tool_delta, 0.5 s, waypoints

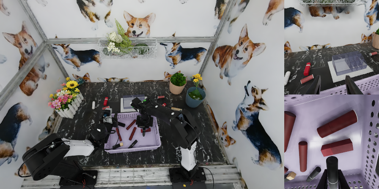R 15 816 391, -5 100 -7, 99 4 -13, 17. L -181 713 453, 17 3 99, 99 4 -17, 41. Camera 889, 0 77 64, 100 0 0

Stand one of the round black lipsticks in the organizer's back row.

R559456419557455533485 L526570504489509496499
